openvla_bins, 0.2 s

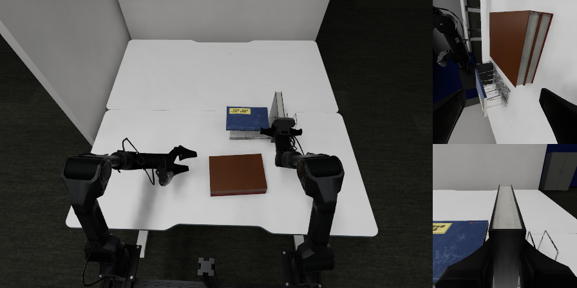R 263 -101 1037, 7 -70 71, 100 4 -5, 27. L -105 70 960, 90 4 43, -38 58 72, 98. Camera 964, -2 -55 -84

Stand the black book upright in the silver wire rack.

128 127 128 128 128 128 0 128 128 128 128 128 128 251
